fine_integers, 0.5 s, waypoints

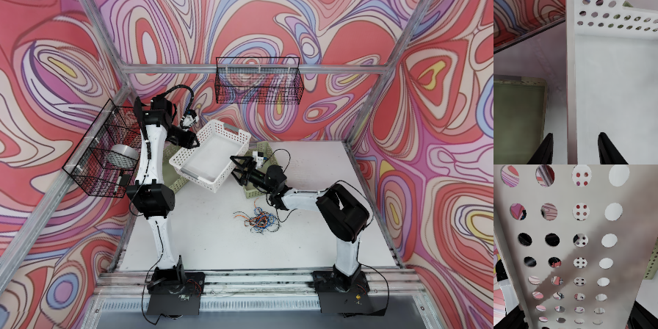R 378 100 245, 49 86 13, 7 11 -99, 84. L 475 267 271, 41 -38 -83, -51 -85 14, 40. Camera -130 50 879, 63 -1 -78, -1 -100 0
37826,9980,24514,-14085,3656,-4314,8402,47501,26696,27142,26787,-6752,7395,3951

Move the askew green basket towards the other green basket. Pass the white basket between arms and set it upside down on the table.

38095,9958,24696,-14045,3780,-4456,6800,45520,28715,31142,26797,-5641,9022,4000
